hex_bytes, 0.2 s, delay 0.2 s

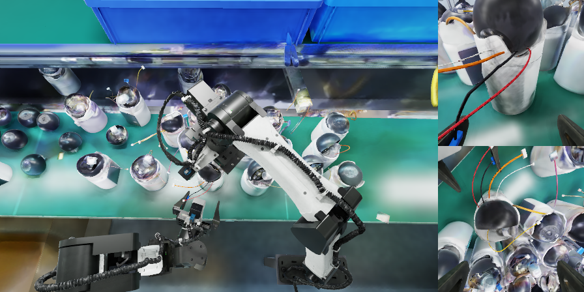R -20 612 246, -20 98 9, -73 -21 65, 94. L -50 776 150, 30 22 93, 95 4 -31, 94. Camera 825, 0 92 39, 100 0 0

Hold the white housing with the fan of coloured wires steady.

8067FD84C8307FD7FC0007F680483E7FC81C805000
